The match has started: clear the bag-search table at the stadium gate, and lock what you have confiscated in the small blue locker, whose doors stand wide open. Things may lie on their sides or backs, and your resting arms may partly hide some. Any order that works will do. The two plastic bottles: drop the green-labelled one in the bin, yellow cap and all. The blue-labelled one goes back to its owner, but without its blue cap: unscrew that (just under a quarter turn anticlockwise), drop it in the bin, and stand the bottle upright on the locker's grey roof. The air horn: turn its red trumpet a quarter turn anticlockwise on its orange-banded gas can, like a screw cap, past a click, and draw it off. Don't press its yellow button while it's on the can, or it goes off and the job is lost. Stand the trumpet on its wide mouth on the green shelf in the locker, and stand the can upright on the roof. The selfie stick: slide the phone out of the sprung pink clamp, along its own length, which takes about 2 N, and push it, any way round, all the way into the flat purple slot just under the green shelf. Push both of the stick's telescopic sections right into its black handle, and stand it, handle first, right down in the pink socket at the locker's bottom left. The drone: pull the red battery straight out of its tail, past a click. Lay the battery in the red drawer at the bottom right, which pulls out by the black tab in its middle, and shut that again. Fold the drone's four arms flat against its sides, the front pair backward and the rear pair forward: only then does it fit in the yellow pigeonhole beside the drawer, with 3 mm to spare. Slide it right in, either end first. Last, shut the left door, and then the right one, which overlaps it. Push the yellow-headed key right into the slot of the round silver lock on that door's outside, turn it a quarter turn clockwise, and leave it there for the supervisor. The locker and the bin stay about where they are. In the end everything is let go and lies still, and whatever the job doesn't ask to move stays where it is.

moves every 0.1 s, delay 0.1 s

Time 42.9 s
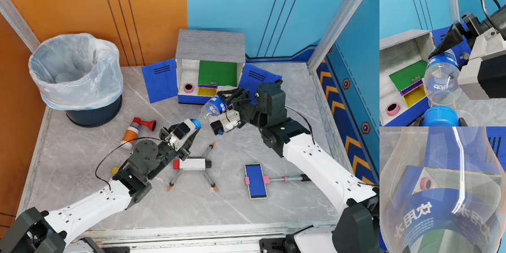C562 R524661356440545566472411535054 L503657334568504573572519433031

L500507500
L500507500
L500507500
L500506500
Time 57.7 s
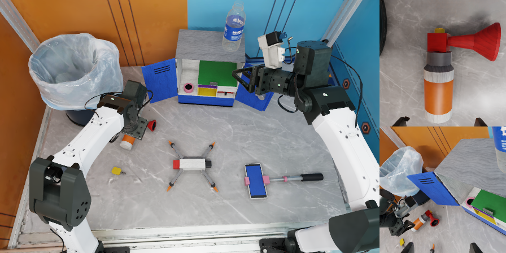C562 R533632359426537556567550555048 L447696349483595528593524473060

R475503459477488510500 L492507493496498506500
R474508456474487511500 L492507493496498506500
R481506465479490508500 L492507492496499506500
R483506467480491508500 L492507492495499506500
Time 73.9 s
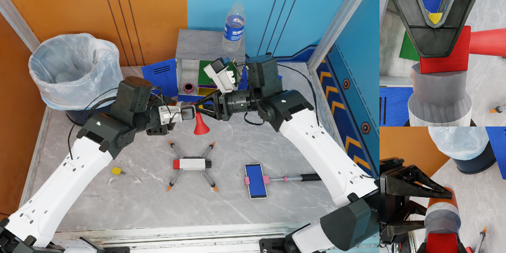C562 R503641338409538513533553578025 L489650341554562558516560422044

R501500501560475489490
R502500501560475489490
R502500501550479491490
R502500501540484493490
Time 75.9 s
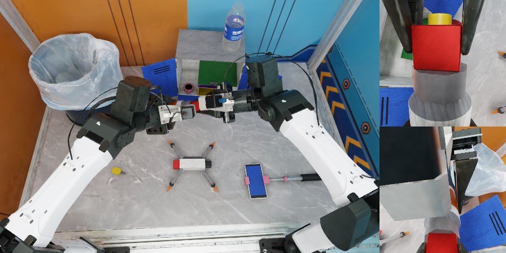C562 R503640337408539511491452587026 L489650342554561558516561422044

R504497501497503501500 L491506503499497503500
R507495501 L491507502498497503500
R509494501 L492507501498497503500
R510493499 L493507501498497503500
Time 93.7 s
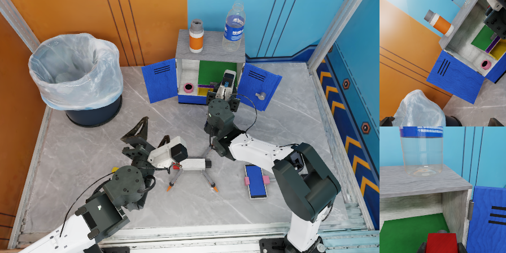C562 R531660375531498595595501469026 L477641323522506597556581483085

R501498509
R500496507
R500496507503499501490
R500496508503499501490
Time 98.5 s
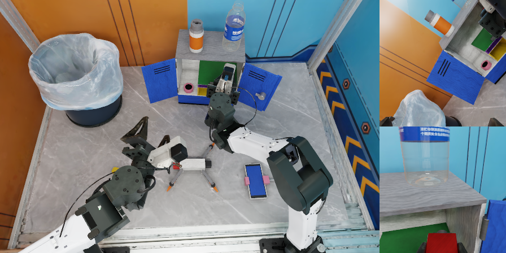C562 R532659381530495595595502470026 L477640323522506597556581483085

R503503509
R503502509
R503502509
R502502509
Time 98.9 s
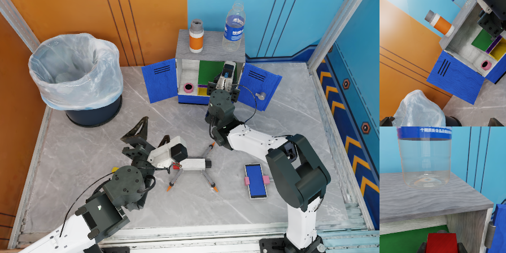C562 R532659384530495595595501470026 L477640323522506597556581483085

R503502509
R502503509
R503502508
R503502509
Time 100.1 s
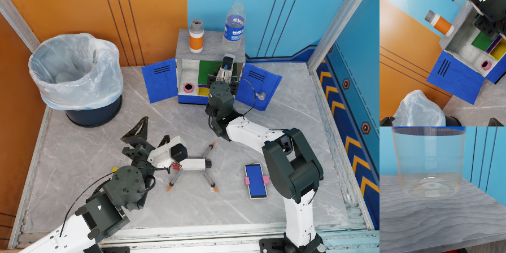C562 R532660392530495595595501470026 L477640323522506597556581483085

R503504508
R502505508
R502505507
R503507506
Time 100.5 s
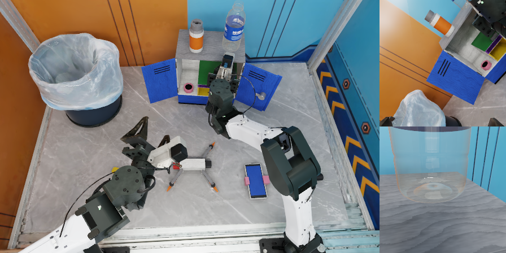C562 R533661394530495595595500470026 L477640323522506597556581483085

R503507505
R503507504
R502507503
R502509502
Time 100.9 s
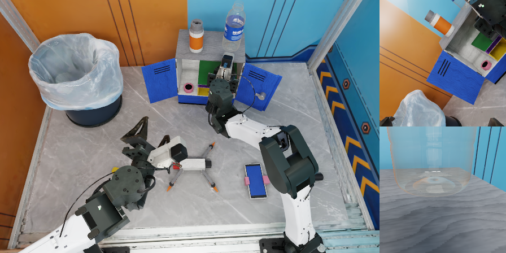C562 R533663395530496595595500470026 L477640323522506597556581483085

R502511502
R502513502
R502516501
R502516501
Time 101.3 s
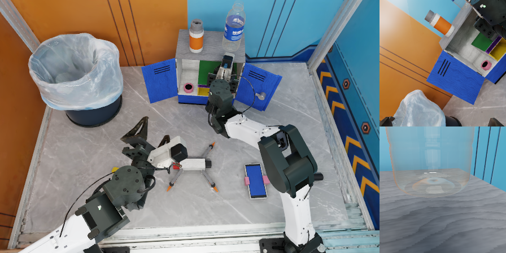C562 R533663396530494595595502470026 L477640323522506597556581483085

R502516501
R502516501497500499490
R502516501497500499490
R502516501497500499490
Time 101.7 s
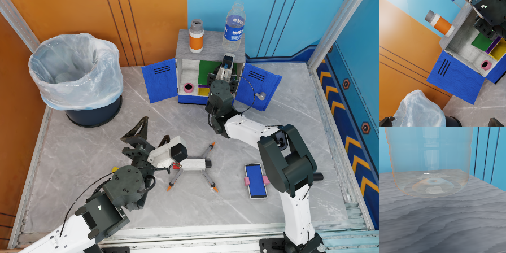C562 R533663396530493595595502470026 L477640323522506597556581483085

R503516501497500499490
R502516501496500499490
R502516501496500499490
R500500500500500500490
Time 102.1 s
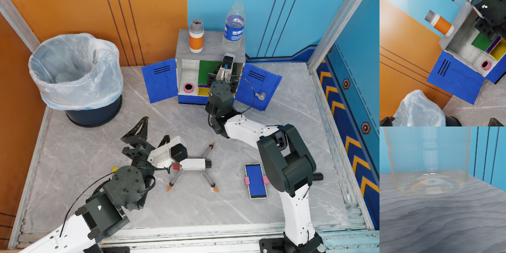C562 R533663396530493595595503470026 L477640323522506597556581483085

hold
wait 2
R500500500500500500518
R500501500500500500518
R500500500500500500514
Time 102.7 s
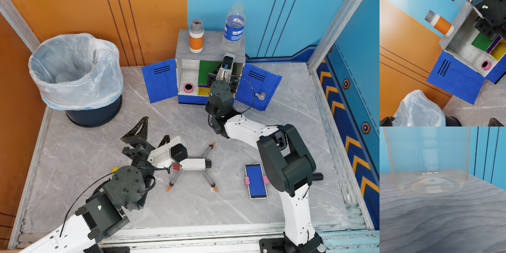C562 R533664396530493595595503470035 L477640323522506597556581483085

R500493498
R500487498503500501500
R500487498503500502500
R500487498503500502500
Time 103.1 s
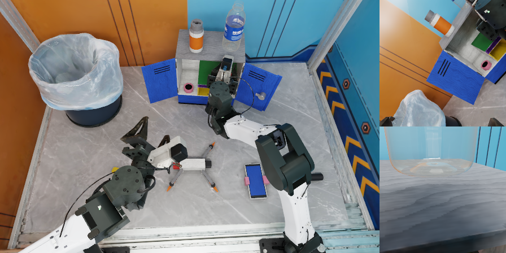C562 R533666396530495595595501470042 L477640323522506597556581483085

R500488498503500501500
R495486484
R490484470
R486481459
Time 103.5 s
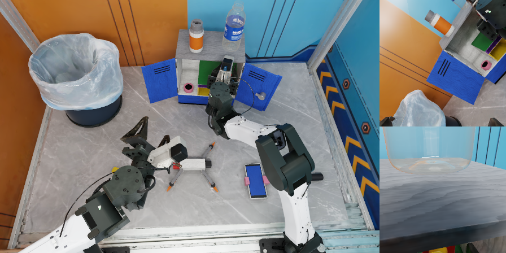C562 R533667395530495595595500470042 L477640323522506597556581483085

R486476467504501502500
R488477466503500502500
R492484463501500500500
R495491462499500498500
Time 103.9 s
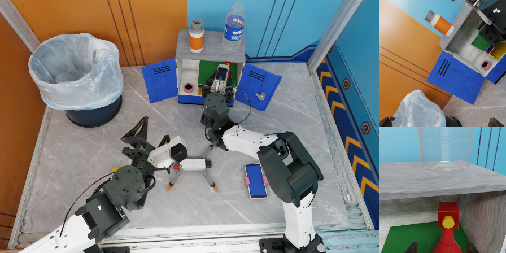C562 R528664384527495596596501473042 L477640323522506597556581483085

R497493465495496495500
R499496468491492492500
R505501470487489489500
R505505472484486487500
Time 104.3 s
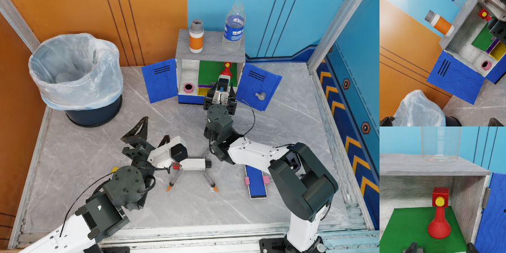C562 R528663372522500597597495478042 L477640323522506597556581483085

R506513474482484485500
R507519475480484484500
R510523476480484483500
R509524476479483483500
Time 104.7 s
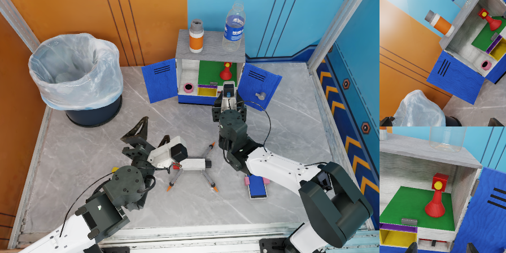C562 R532664364508512599598482494042 L477640323522506597556581483085

R509525475479483483500
R510525474479483484500
R510526473479483484500
R510527471479482483500
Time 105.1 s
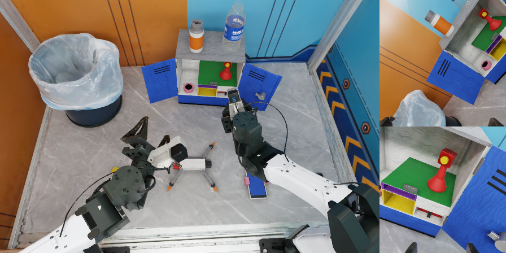C562 R536668357497528596594469512042 L477640323522506597556581483085

R510528470478482483500
R510529469478481483500
R510529469478481483500
R511530468478481483500
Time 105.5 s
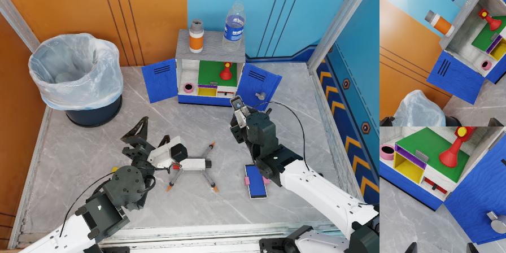C562 R541672349488546588586461532042 L477640323522506597556581483085

R510529467478481483500
R511526466478481483500
R511523467479481484500
R511518468480481485500
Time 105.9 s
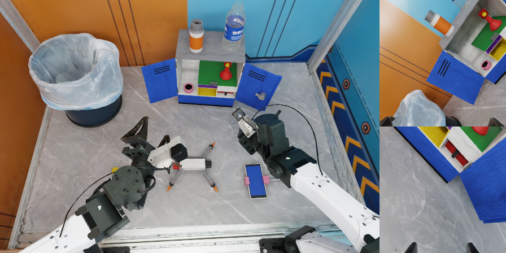C562 R546679341483564575573457553042 L477640323522506597556581483085

R511515469481481485500
R511515468480481485500
R512515467480481485500
R513516466480481485500
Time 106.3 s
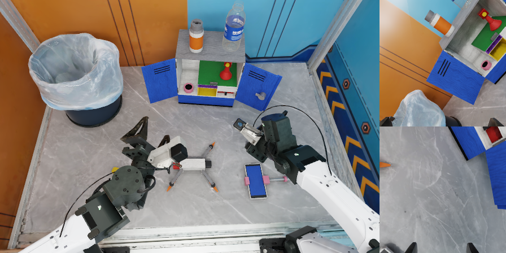C562 R551684334483578560558459570042 L477640323522506597556581483085

R514518465479480485500
R514519464478480485500
R514519464477481486500
R515521464476481485500
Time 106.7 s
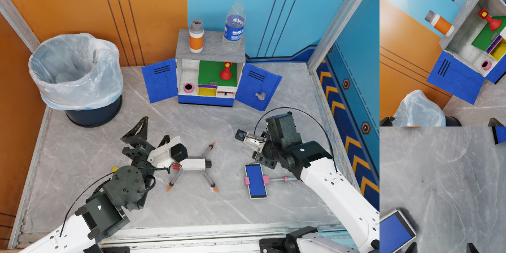C562 R555687326487589544540464584042 L477640323522506597556581483085

R516521462476481485500
R517520462476481485500
R513514470482486489500
R514512472483487489500
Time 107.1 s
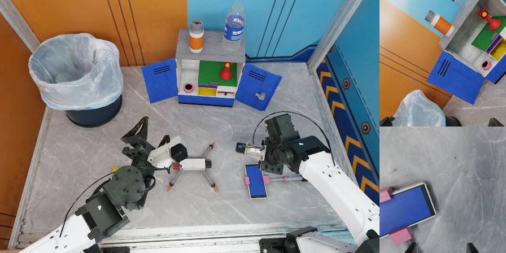C562 R559692318493596526522476595042 L477640323522506597556581483085

R514511474483488489500
R515512474483488488500
R512509478486491490500
R511507479487492491500
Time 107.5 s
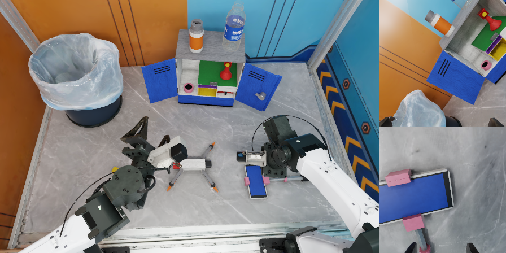C562 R561695314498599516511485598042 L477640323522506597556581483085

R510507480487492492500
R510507480487492492500
R510507480487492492500
R510506480487492493500
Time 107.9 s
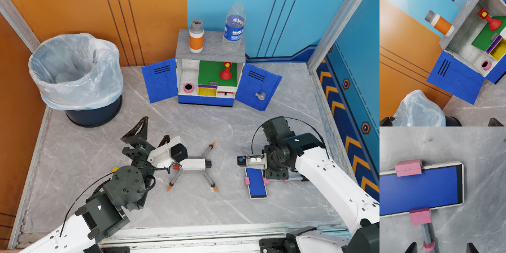C562 R563696312502599511506489599042 L477640323522506597556581483085

R510507479487493492500
R509506480487493493500
R508505482489495494500
R507504483490496495500
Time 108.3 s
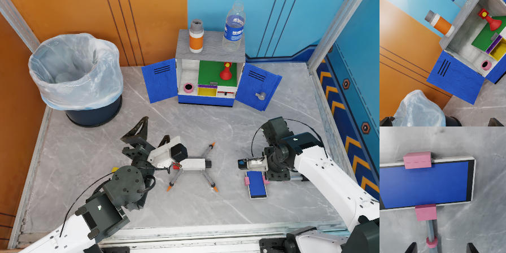C562 R564697310505600507502492600042 L477640323522506597556581483085

R506503485491496496500
R505503485491496496500
R505503485491497496500
R505503485491497496500
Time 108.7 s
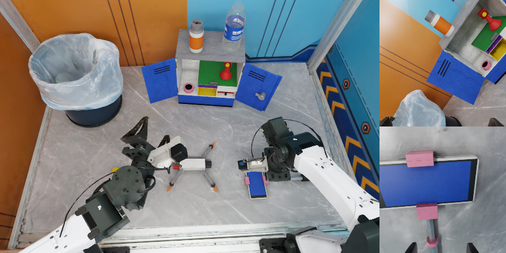C562 R564697310506600507500493600042 L477640323522506597556581483085

R505503486492498496500
R503501490494498497500
R502500494496499498500
R500499497
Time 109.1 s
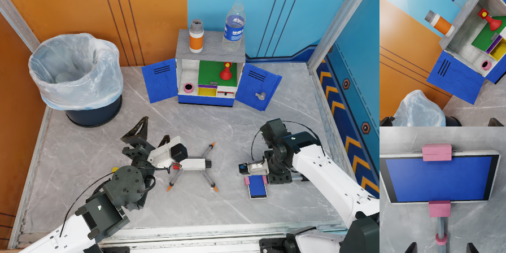C562 R566698307509600500498500600042 L477640323522506597556581483085

hold
hold
hold
hold
